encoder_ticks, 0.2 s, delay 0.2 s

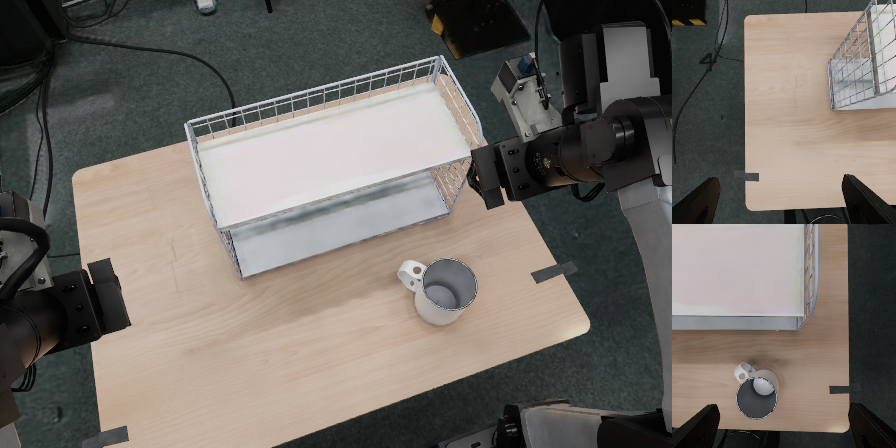R joints -12 82 99 -80 -7 -11, 304 -276 299, 47 2 -88, 2 -100 -1, 90. L joints 4 77 98 -78 3 5, 299 243 317, 54 -2 -84, -3 -100 1, 90. Camera 59 30 812, 42 -14 -90, -32 -95 0
1910,2976,3172,1137,1972,1919,90,2094,2927,3162,1156,2085,2102,90

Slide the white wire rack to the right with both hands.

1898,3088,3260,1251,1954,1922,79,1860,2992,3124,1362,1922,1903,79
